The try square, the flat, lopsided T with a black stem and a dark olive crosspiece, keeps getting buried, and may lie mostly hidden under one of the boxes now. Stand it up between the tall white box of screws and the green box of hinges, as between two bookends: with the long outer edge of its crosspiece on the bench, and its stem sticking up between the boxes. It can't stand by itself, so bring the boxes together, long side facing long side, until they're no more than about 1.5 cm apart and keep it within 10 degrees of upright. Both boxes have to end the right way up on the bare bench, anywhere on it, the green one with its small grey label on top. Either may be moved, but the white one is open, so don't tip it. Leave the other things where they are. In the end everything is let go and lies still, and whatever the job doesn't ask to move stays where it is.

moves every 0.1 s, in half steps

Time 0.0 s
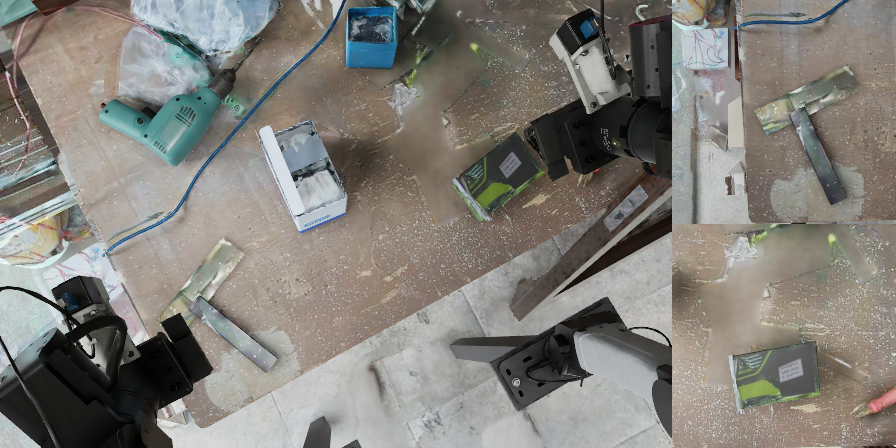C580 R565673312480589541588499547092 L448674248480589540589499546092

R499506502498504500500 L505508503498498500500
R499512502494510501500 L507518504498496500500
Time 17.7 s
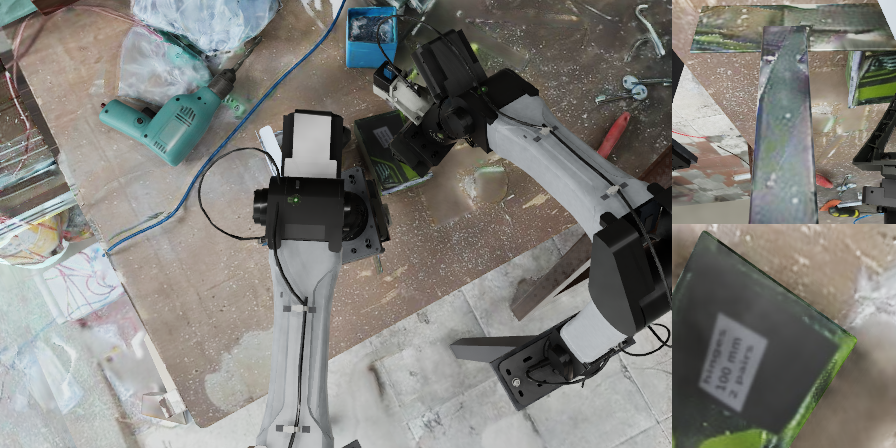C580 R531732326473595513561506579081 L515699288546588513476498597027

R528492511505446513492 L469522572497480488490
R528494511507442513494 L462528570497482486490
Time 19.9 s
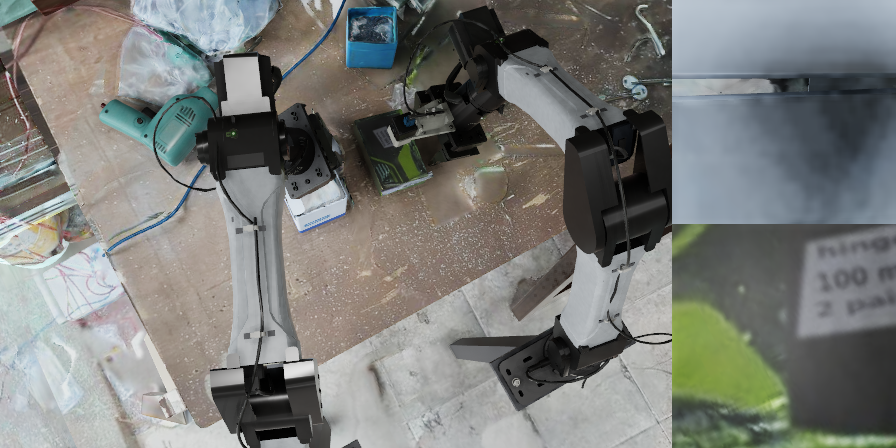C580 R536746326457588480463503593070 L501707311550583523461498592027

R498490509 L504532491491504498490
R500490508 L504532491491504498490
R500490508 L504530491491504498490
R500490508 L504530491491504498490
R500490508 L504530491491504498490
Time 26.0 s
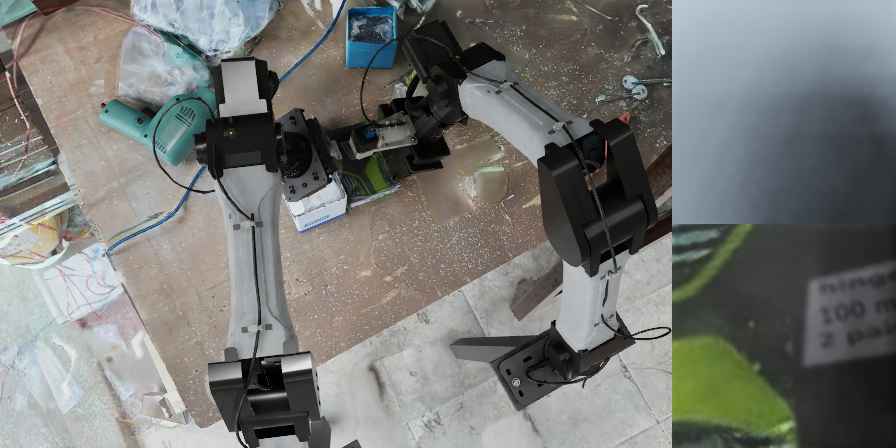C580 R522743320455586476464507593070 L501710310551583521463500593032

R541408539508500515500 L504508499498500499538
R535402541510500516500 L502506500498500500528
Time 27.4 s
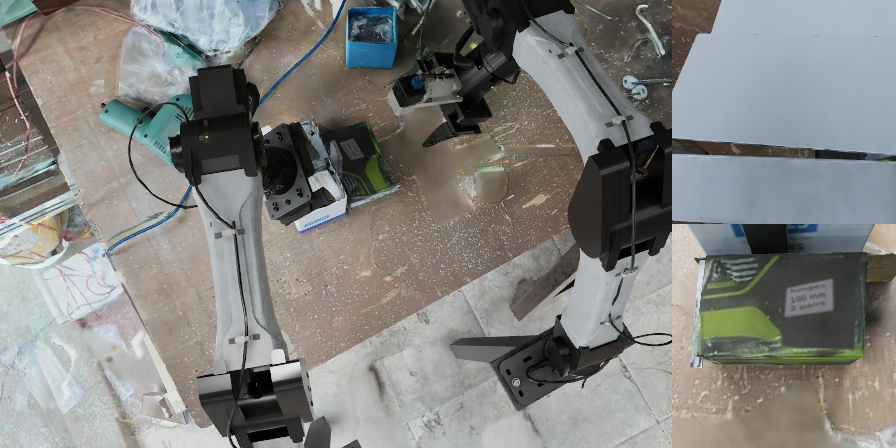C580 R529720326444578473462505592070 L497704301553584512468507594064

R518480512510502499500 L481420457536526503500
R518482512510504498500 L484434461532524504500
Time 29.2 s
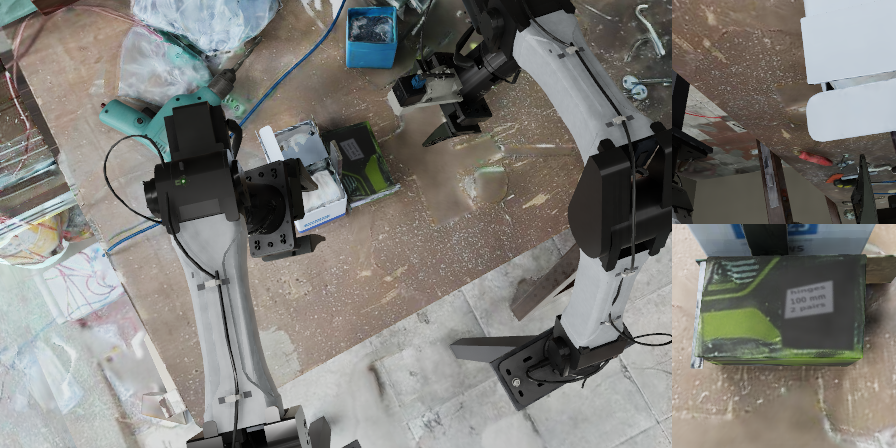C580 R529720326443578473462505592070 L495697288556582511486496599064

R518482512508504498500 L487460499520502505500
R519482512508504498500 L486460502520502505500
R518482512510504498500 L487460499518502506500
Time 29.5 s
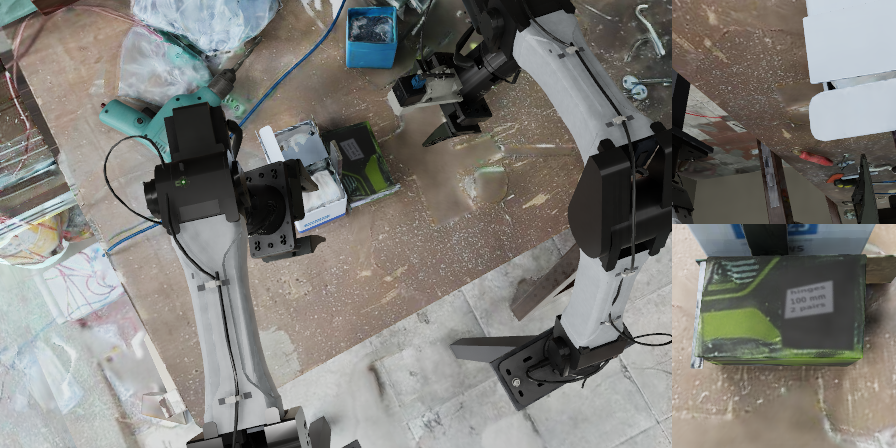C580 R529720326443578473462505592070 L495697288557582511486496599064

R518482512510504498500 L487460499517502504500
R518482512508504498500 L486460502520502505500
R500500500500500500500 L500500500500500500500
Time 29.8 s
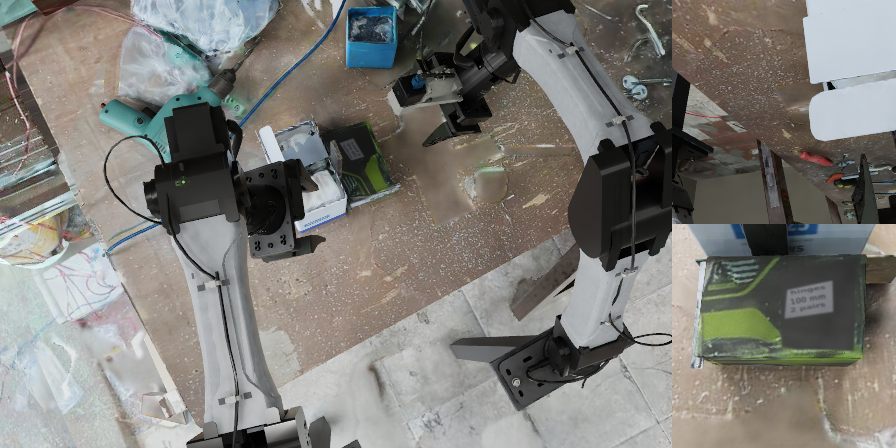C580 R529720326443578473462505592070 L495697288557582511486496599064

L500500500
R505500503 L497496503
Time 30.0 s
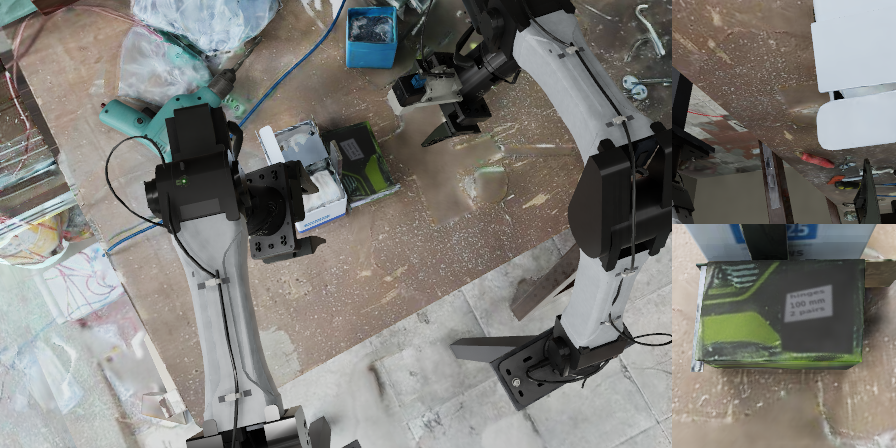C580 R529719326443577472462505592070 L496698288557582510485498599064

R507502504 L495492505
R509502504 L495490505507500502500
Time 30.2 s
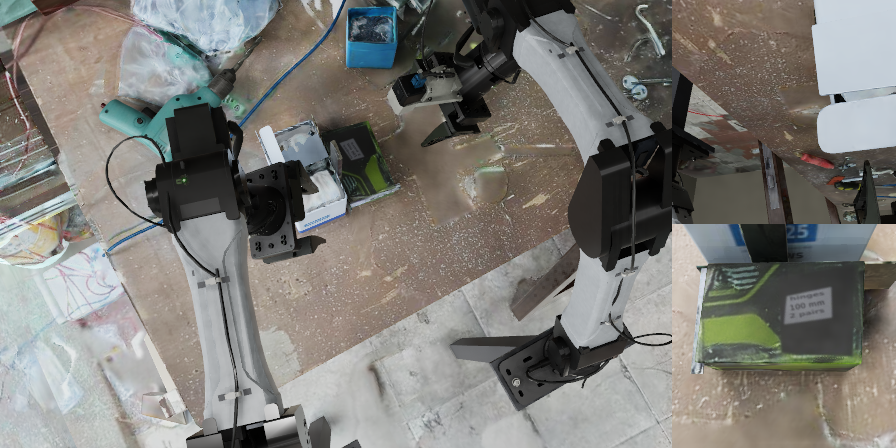C580 R529719326442577472462505592070 L496699288557582510485499599064

R509502504 L495488503507500502500
R509502504 L495488505507502502500
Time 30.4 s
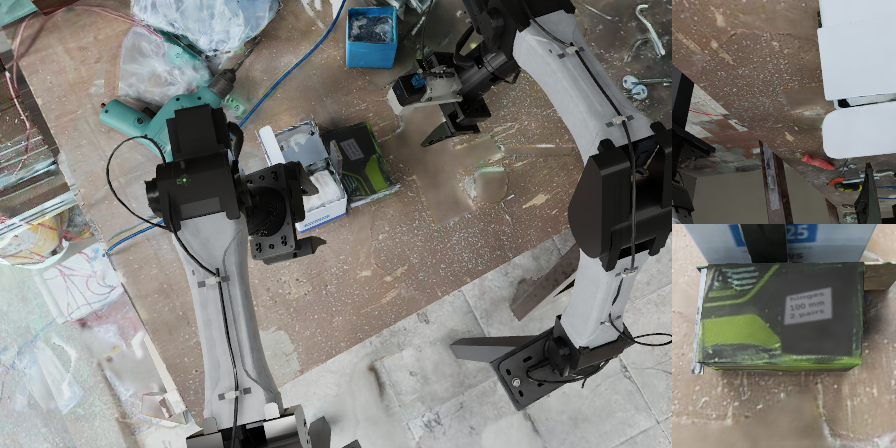C580 R529719326442577472462505592070 L496699288557582509484500599064

R509504504 L495486505509502502500
R509502504 L494486508509502502500
R509502504 L494484508509502502500
R509504504 L494486508509502502500
R509502504 L494484508509502502500
R509502504 L494484508509502502500
R509504504 L494484508509502502500
R509504504 L494484508509502502500
R509504504 L494484508509502502500
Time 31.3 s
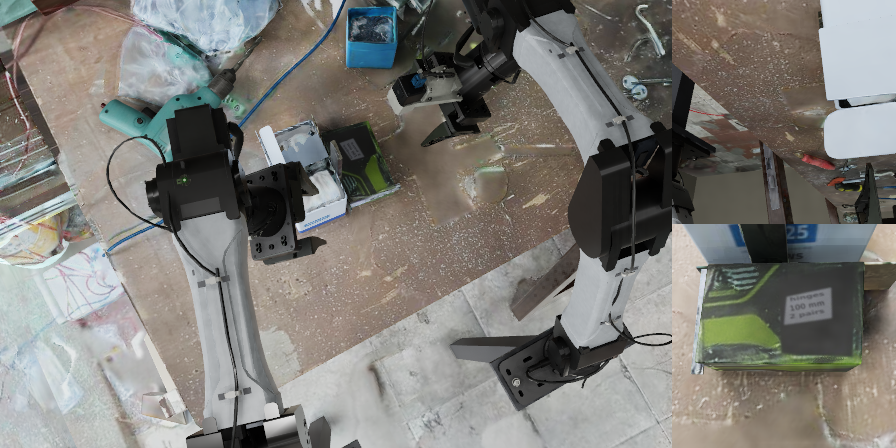C580 R529719326442577472462505592070 L496699287557582509484500599064

R509502504 L494486508509502502500
R509502504 L494486508509502502500
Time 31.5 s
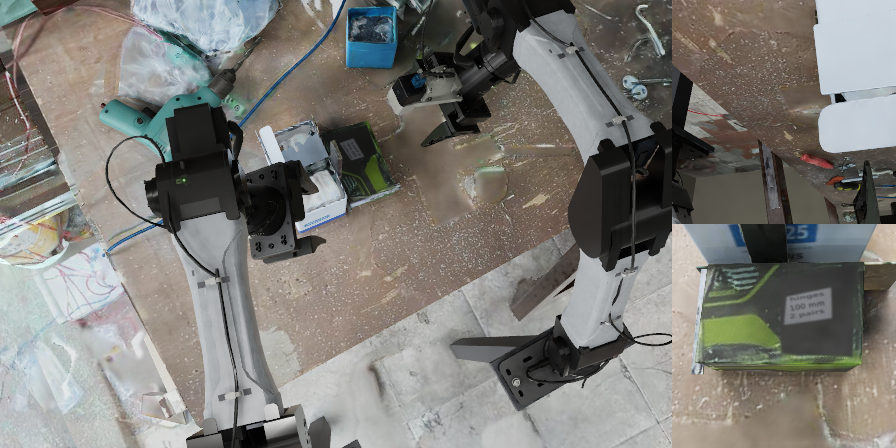C580 R529719326442577472462505592070 L496698288557582510484499599064

R509504504 L495490505507502502500
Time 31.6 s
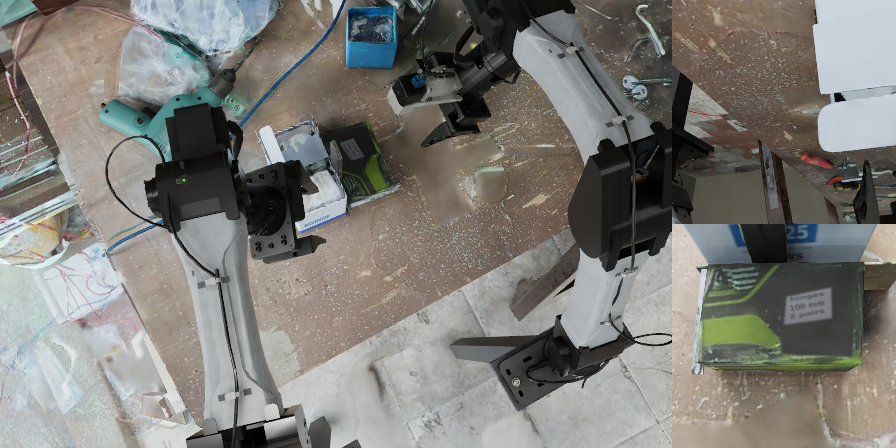C580 R529719326442577472462505592070 L496698288557582510484499599064

done
